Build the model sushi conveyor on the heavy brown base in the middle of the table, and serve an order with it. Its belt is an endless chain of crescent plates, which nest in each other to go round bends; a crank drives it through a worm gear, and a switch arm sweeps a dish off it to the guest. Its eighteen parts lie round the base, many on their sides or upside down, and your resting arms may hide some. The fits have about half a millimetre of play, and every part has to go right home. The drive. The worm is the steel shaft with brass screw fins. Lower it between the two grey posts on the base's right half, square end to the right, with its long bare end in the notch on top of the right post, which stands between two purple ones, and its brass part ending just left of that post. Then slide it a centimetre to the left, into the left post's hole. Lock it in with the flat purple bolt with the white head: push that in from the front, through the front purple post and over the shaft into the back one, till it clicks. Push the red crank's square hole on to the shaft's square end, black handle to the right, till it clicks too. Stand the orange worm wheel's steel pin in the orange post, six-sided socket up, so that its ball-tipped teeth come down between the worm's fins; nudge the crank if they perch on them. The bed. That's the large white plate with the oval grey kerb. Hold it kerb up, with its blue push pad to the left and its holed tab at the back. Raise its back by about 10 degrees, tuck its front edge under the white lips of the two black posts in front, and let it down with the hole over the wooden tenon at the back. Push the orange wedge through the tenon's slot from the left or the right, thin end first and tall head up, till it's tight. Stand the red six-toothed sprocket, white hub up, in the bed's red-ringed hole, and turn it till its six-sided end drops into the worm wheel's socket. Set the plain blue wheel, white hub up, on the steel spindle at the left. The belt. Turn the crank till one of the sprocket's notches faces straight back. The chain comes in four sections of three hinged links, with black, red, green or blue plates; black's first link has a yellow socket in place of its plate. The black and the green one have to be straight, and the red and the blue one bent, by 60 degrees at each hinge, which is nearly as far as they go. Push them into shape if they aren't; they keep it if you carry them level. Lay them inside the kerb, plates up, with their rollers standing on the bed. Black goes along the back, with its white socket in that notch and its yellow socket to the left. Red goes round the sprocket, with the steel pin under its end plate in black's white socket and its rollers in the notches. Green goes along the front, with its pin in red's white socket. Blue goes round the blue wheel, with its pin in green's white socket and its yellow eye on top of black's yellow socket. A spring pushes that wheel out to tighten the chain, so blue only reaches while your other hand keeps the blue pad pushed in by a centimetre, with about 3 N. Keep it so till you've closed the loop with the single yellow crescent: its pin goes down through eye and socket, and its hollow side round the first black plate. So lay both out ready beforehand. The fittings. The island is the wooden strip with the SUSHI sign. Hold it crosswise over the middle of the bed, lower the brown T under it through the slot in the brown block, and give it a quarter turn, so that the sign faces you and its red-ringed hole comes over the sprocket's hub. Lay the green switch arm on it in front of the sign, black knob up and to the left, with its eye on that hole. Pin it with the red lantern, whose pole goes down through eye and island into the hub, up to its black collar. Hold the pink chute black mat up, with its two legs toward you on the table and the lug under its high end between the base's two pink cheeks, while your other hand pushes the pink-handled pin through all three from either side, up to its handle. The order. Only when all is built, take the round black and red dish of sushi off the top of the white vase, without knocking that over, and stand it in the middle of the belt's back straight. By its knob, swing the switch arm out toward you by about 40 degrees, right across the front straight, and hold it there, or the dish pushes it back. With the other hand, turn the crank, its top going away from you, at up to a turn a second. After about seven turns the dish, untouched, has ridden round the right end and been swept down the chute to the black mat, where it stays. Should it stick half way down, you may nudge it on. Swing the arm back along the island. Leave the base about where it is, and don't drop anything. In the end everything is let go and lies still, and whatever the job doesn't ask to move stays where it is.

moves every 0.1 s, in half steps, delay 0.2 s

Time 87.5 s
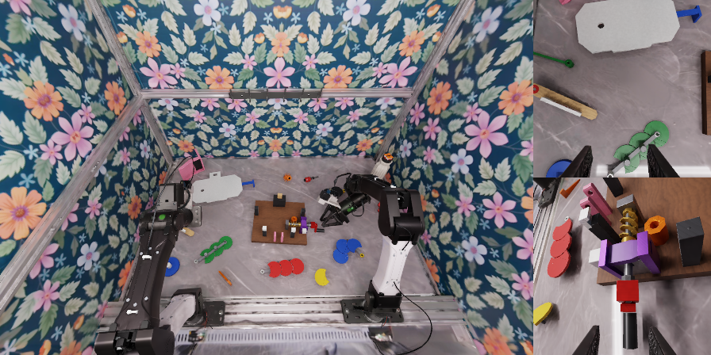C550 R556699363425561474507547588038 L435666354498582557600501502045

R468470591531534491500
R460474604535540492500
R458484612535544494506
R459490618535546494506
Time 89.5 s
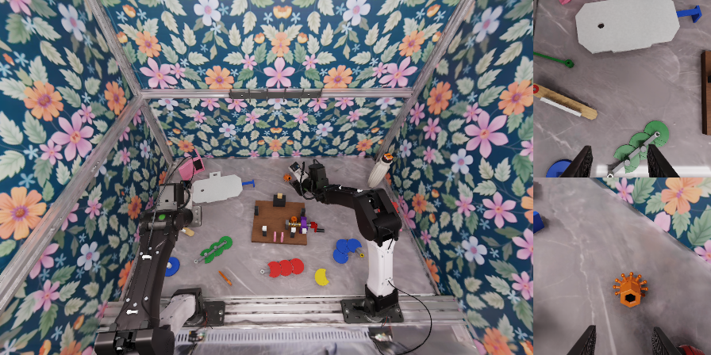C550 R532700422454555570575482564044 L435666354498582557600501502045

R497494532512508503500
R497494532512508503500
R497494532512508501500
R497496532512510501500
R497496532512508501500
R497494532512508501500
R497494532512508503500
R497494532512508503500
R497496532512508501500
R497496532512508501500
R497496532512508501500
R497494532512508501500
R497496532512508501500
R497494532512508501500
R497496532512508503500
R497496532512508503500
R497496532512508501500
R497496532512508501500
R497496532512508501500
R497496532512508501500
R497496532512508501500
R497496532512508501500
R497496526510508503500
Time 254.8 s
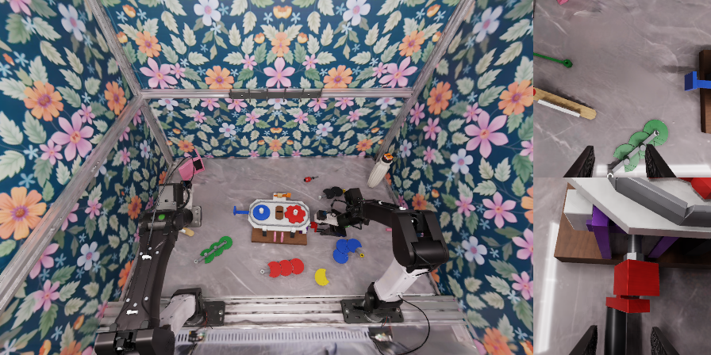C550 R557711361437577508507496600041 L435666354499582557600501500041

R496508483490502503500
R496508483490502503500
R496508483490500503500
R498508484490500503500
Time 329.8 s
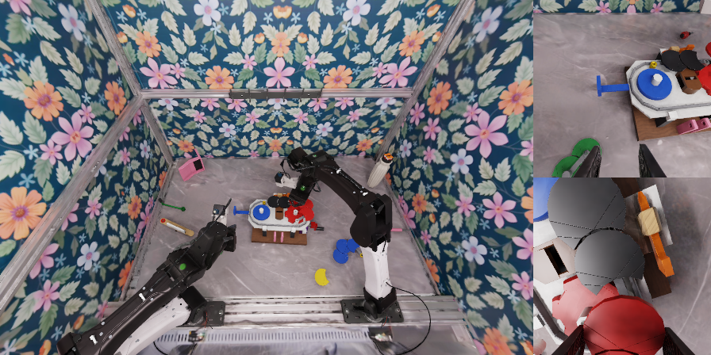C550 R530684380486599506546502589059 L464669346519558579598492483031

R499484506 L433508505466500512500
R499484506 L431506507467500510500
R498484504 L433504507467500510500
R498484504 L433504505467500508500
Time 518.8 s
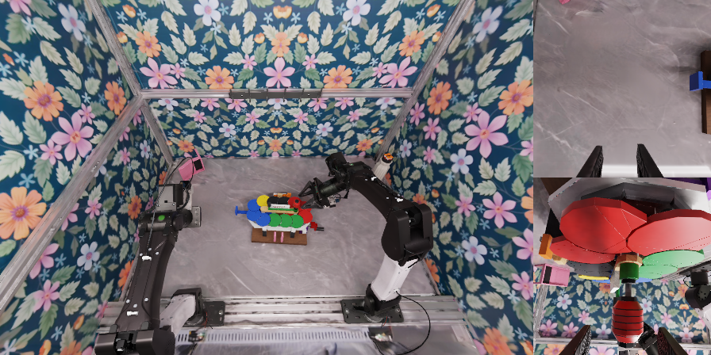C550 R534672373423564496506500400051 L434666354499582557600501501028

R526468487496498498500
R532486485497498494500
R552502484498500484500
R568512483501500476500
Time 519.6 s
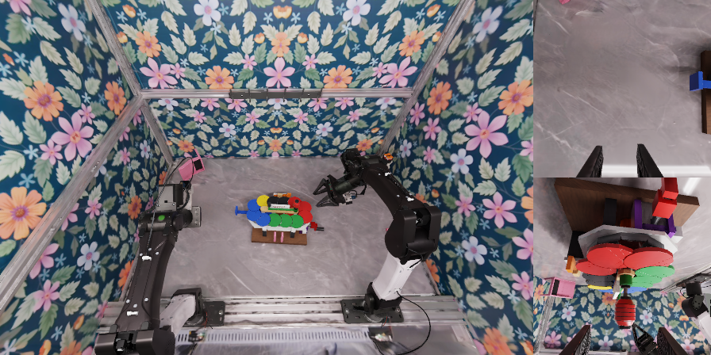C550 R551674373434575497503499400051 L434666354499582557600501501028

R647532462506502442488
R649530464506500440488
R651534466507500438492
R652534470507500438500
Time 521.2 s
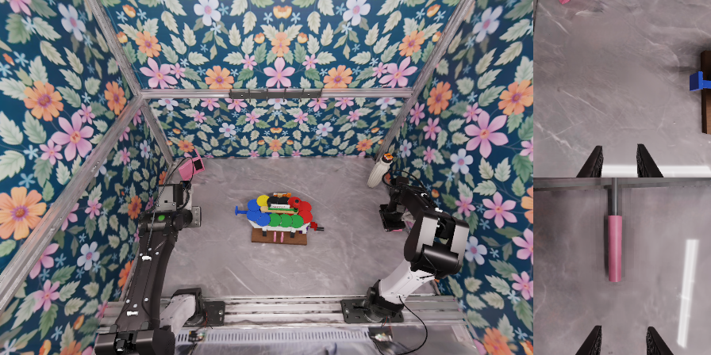C550 R626704360520598502494503400035 L434666354499582557600501501028

R519500508505500490500
R515496506503500492500
R512494503501500494500
R510492501
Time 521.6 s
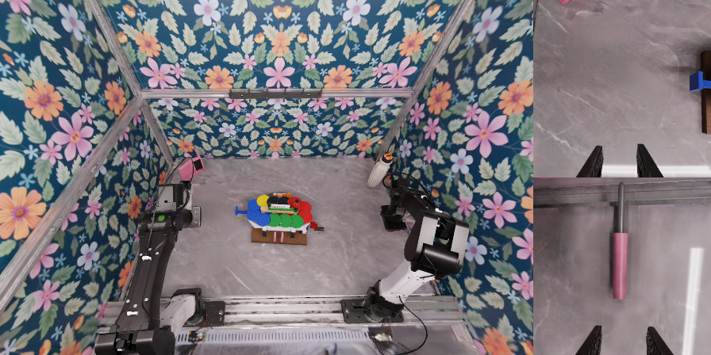C550 R628705361523597505495506400035 L434666354499582557600501501028

R508492499
R508492499
R508492499
R508492499
R508492499
R508492499
R506494501
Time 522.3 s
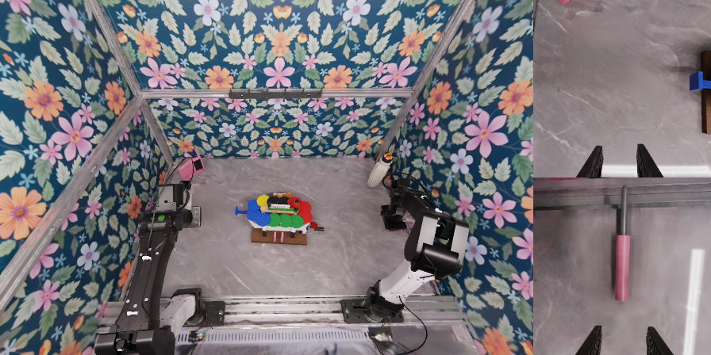C550 R629705362524597505495506400035 L434666354499582557600501501028

R506494503
R504494504
R502494504
R502494504
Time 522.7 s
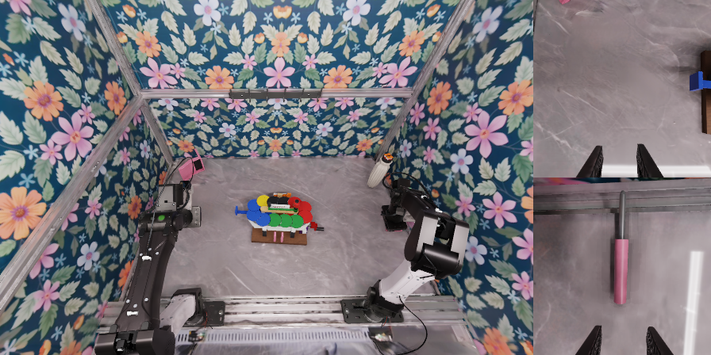C550 R629705361525597505495506400035 L434666354499582557600501501028

R502494504
R502494504
R502494504
R502494504
R502494504
R505508507
R511522507
R513534507502498498500
R515544506
R512546501
R510544499
R508538499
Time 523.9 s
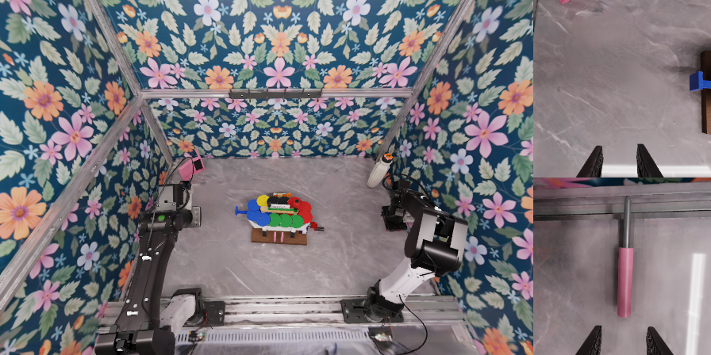C550 R632710362526597505495507400035 L435666354499582557600501501028

R506534499
R502526498
R498520496
R497514494
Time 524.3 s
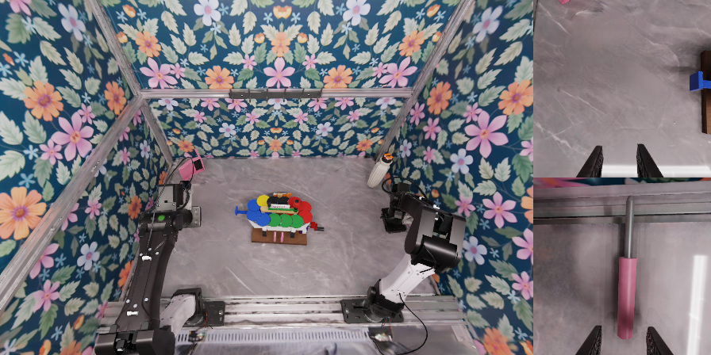C550 R633713363526596506496507400035 L435666354499582557600501501028

R497514492
R495514491
R495514489
R495514489
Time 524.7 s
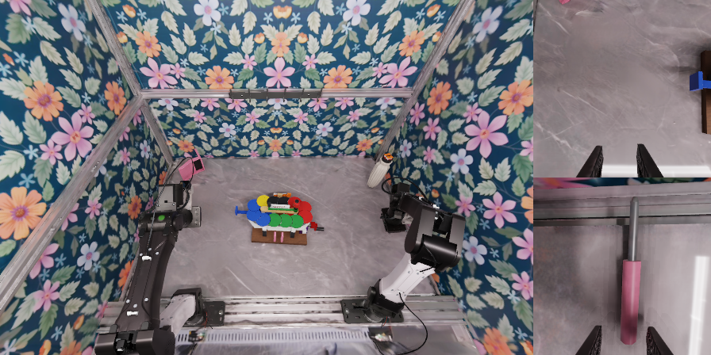C550 R633713364526596507496508400035 L435666354499582557600501501028

R495514489
R495514489
R495514489
R497510492
R496508496
R496508496
R496508496
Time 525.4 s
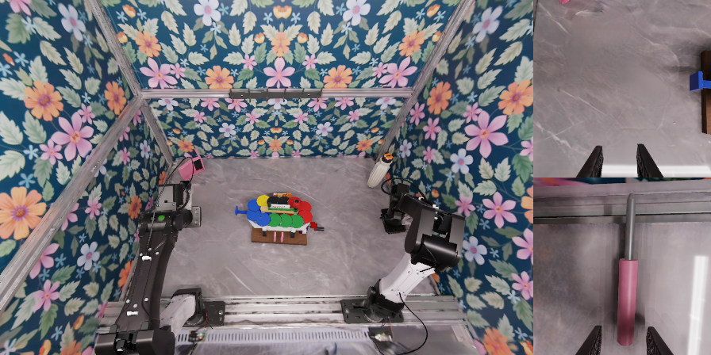C550 R633714363526596506496507400035 L435666354499582557600501501028

R496508496
R496508496
R499508494
R498506496
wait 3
R500500500500500500494
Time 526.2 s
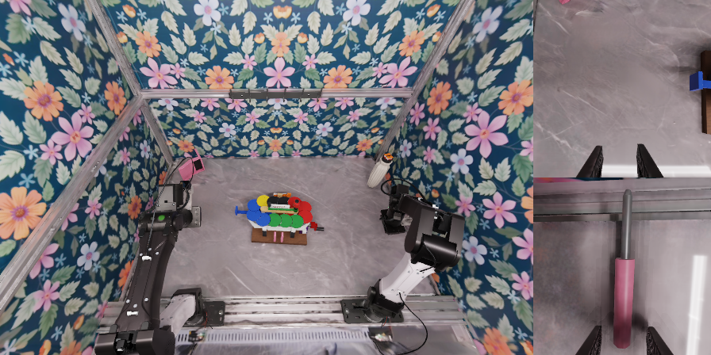C550 R633715362526596505496507400035 L435666354499582557600501501028

R500500500500500500494
R500502500500500500488
R500502500500500500488
R500500500500500500488
R500500498500500500489
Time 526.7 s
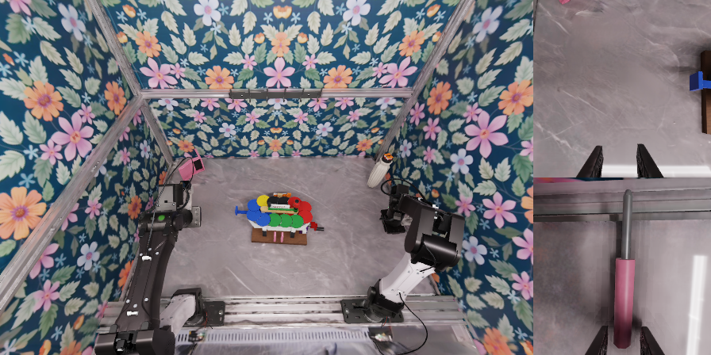C550 R633715363526596506496507400019 L435666354499582557600501501028

R498500498500498502491
R498500498500500502493
R498500498500500500495
R498500498500500502495
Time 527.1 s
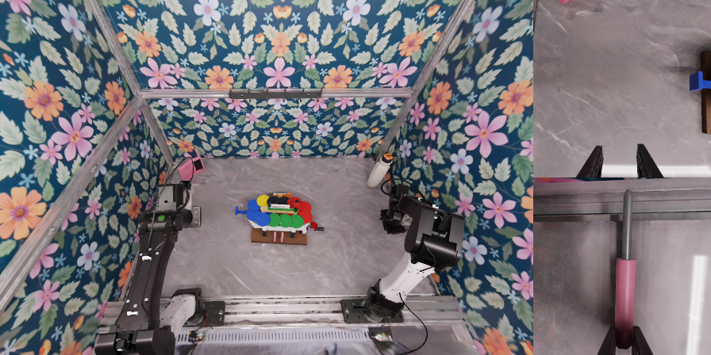C550 R633715363526596506496507400012 L435666354499582557600501501028

R498500498500500502504
hold
hold
hold
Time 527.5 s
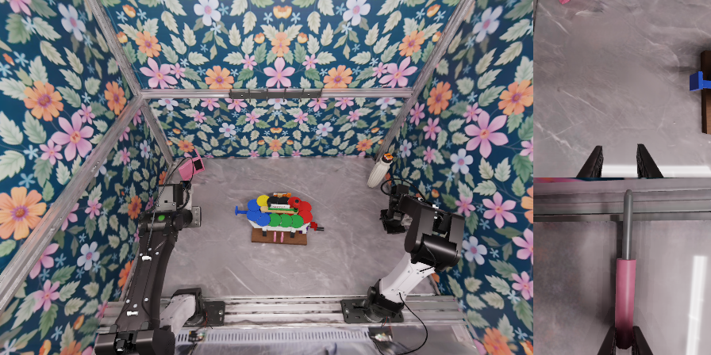C550 R633715363526596506496507400012 L435666354499582557600501501028

R498482498 L496506522504496500500
R498462498 L493510542506494501500
R482448478500496500500 L488520577512488503500
R464438460502490498500 L483530603514484504500
R434440444504470496500 L478534632520478504500
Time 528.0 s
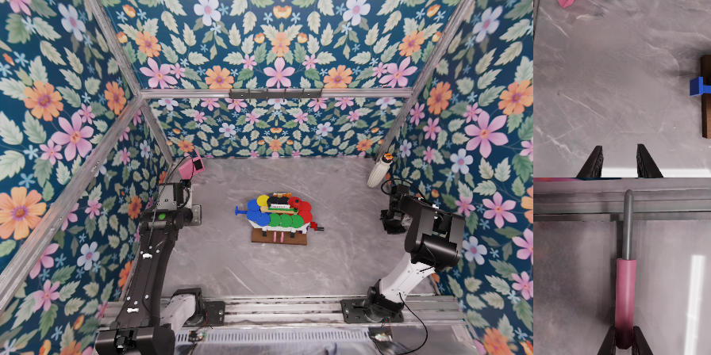C550 R632714361525597503496504400012 L434667358498581559600501503028

R409456432500450496500 L471530652528474505500
R396472440497428494500 L470526666532470505500
R399478453497414492500 L469520670535470508500
R407478468499406490500 L467508673539470508500
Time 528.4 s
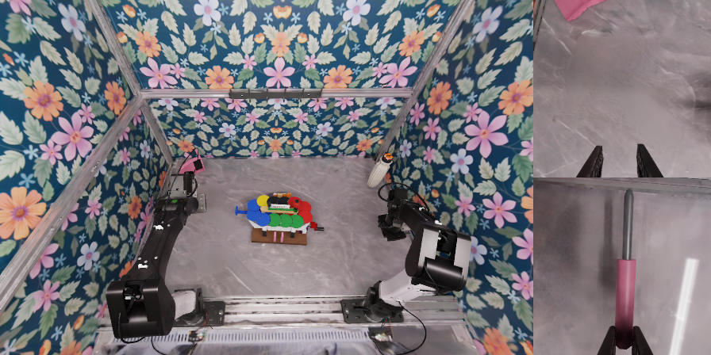C550 R620708350526596508516504401012 L431677378491579561599502512028

R414476477499402488500 L467494677543470509500
R420476481499400488500 L467488675544470507500
R424478482498398486500 L469492670542470507500
R428480482498398484500 L471498660538470506500
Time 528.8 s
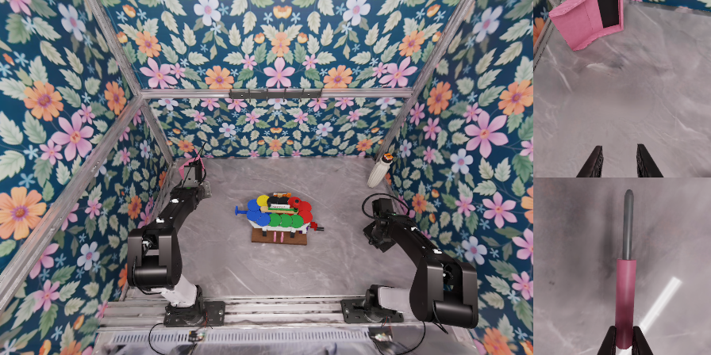C550 R605705344524595519561501421012 L427685402480571568597504524028

R430482482500398484500 L470502650536470506500
R433482483502398482500 L471502634532472505500
R435484485502398482500 L475504622530474505500
R435484487504398480500 L477504604526478505500
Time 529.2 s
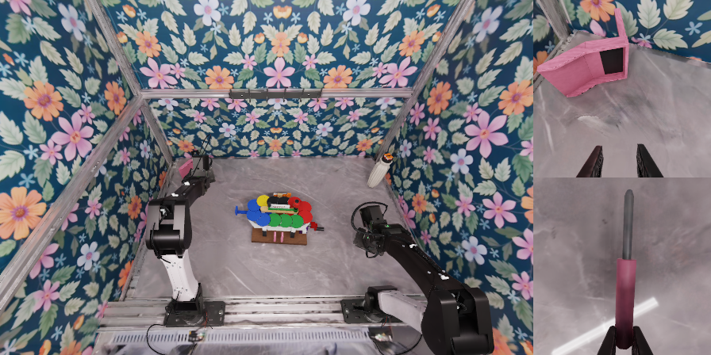C550 R594703341519594530592494462013 L423689426469560574593503536028

R435484489504398478500 L480506592522480504500
R435486489506398479500 L480512572516484504500
R437484491508400479500 L480516558512488503500
R436486493511400477500 L482520540508492503500
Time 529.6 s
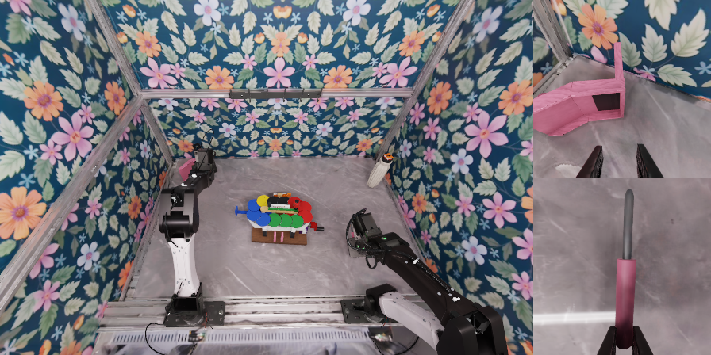C550 R584702338511592538598483513013 L421690441462552576590501544028

R434486495513400477500 L482520532504494500500
R430484500517400478500 L488514521504494500500
R427482506519400478500 L492510515504494500500
R418480517522400480500 L491510507
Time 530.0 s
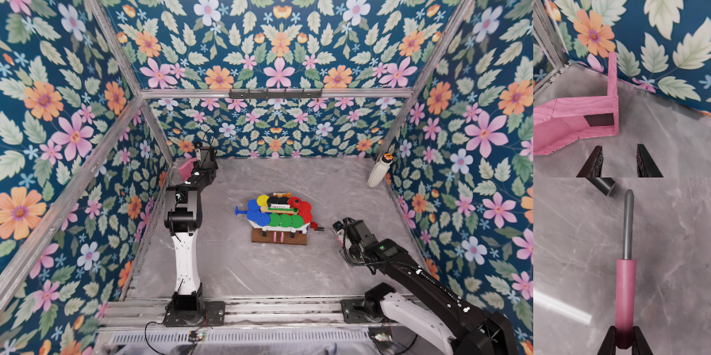C550 R575702335501590543577471557013 L420693446461551577589500545028

R411480523524398481500 L491510507
R404482536524406484500 L491510507
R397482545526414487500 L491510507
R401478558523434494500 L491510507
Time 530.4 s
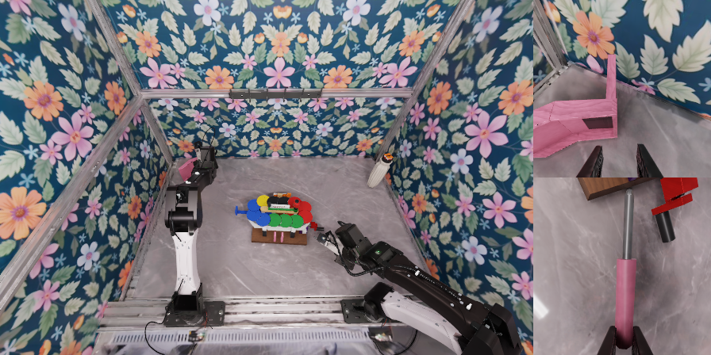C550 R565701336491588547536459584013 L420693446461551577589500545028

R404468568522452502500 L493508507
R412456569521470512500 L495504506
R417456563520480516500 L496498504
R429464543516486516500 L498494502
